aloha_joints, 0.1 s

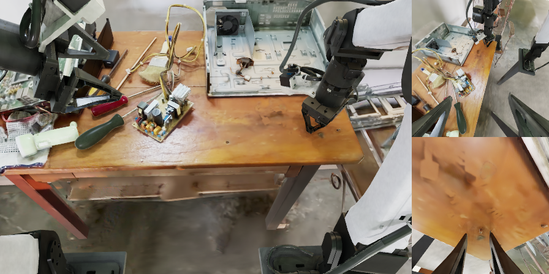R joints -9 108 67 -50 0 -52, 324 -279 24, 1 0 -100, 69 -72 1, 35. L joints 9 74 69 -74 54 75, 249 130 251, 24 -78 -58, -95 -31 2, 91. Camera -82 0 548, 58 -4 -81, -4 -100 2
[0.156, 1.290, 1.205, -1.291, 0.948, 1.303, 0.99, -0.153, 1.879, 1.178, -0.864, 0.005, -0.911, 0.38]

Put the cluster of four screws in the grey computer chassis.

[0.156, 1.290, 1.205, -1.291, 0.948, 1.303, 1.00, -0.153, 1.921, 1.184, -0.858, 0.009, -0.911, 0.39]
